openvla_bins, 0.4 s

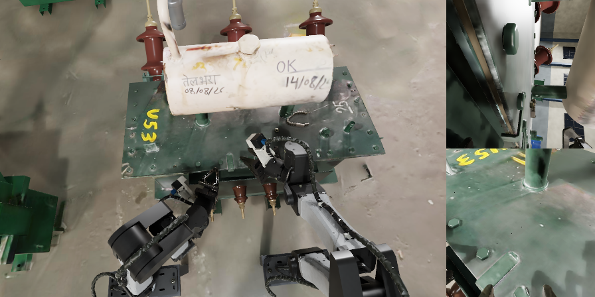R 74 20 785, -68 -33 65, 66 -66 36, 36. L -26 90 816, 33 -78 53, 5 -55 -83, 72. Camera 803, -1 -38 -92

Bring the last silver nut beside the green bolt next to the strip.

160 111 135 129 127 136 98 127 128 129 128 127 128 196
